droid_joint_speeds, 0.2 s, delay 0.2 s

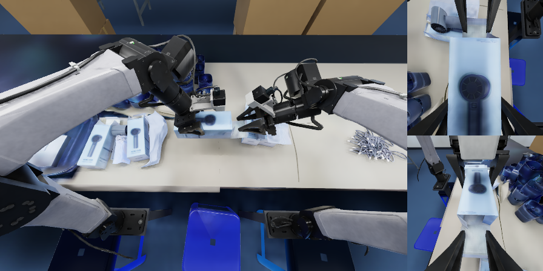R joints 11 89 68 -51 -57 -69, 286 -108 193, 1 86 -50, 100 -1 0, 37. L joints -36 103 97 -65 25 50, 288 20 189, 0 -50 -87, -100 0 1, 70. Camera 51 7 555, 46 1 -89, 1 -100 -1

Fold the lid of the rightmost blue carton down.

[0.06, 0.00, -0.03, 0.11, 0.02, 0.11, 0.53, 0.00, 0.00, 0.00, 0.00, 0.00, 0.00, 0.27]
